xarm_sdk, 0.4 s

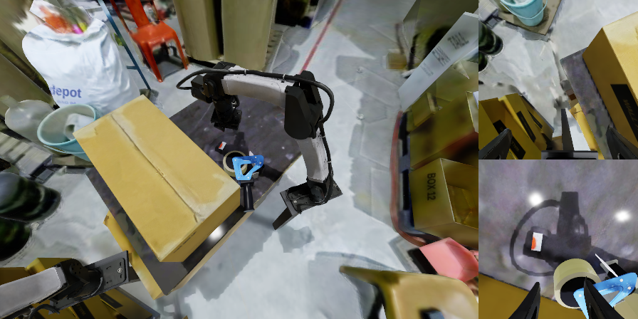R 327 -173 131, 5 -13 -99, -55 -83 8, 43. L 268 444 324, 47 1 -88, -1 -100 -1, 92. Camera -109 -49 700, 46 -17 -87, -35 -94 0
right.set_servo_cartesian([327.1, -172.9, 131.3, 175.4, -6.4, -32.7])
right.set_gripper_position(396)
left.set_servo_cartesian([268.0, 444.0, 324.1, -179.3, -28.0, -0.8])
left.set_gripper_position(850)

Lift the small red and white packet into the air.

right.set_servo_cartesian([332.4, -122.2, 84.8, 178.9, -12.6, -45.1])
right.set_gripper_position(386)
